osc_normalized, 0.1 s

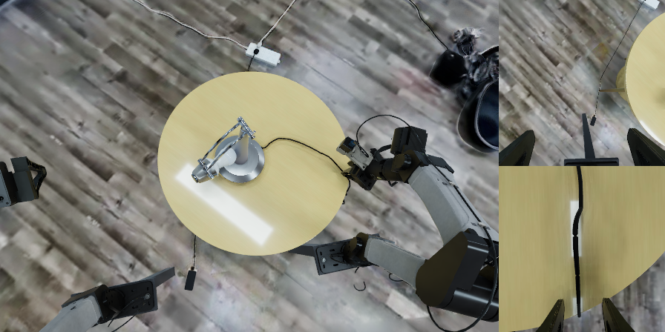R 241 -372 49, 31 26 -92, 67 -74 2, 37. L 273 369 303, 46 -1 -89, -1 -100 1, 92. Camera 97 21 775, 26 -13 -96, -18 -98 8

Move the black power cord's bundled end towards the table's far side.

[0.012, 0.002, -0.020, 0.001, -0.009, -0.002, 0.21, 0.000, 0.000, 0.000, 0.000, 0.000, 0.000, -1.00]
